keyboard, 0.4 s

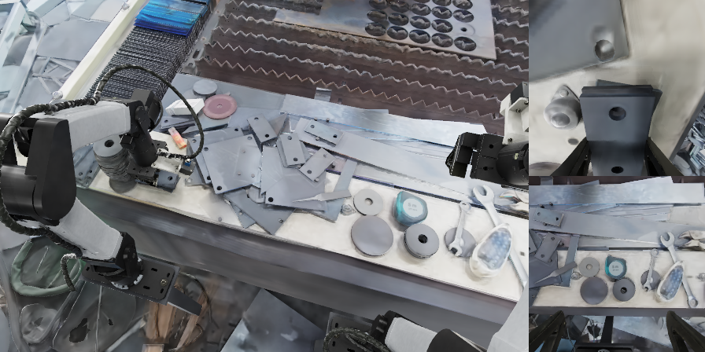R 352 449 256, 11 89 44, 97 0 -26, 93. L -278 729 393, -3 100 -1, -19 -2 -98, 50. Camera 753, 0 88 47, 100 0 0

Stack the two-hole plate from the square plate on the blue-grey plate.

L> x20
